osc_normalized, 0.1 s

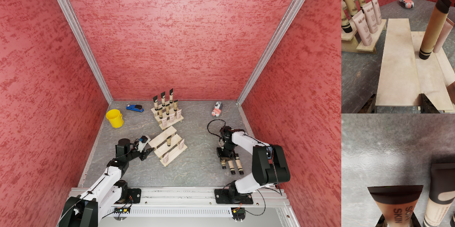R 197 -291 35, -19 0 -98, -3 -100 1, 25. L 251 166 118, 59 -68 -43, -75 -66 0, 51. Camera -120 50 894, 63 -1 -78, 0 -100 1

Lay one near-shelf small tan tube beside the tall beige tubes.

[0.001, -0.001, -0.018, 0.007, -0.004, 0.000, 0.66, 0.000, 0.000, 0.000, 0.000, 0.000, 0.000, 0.08]
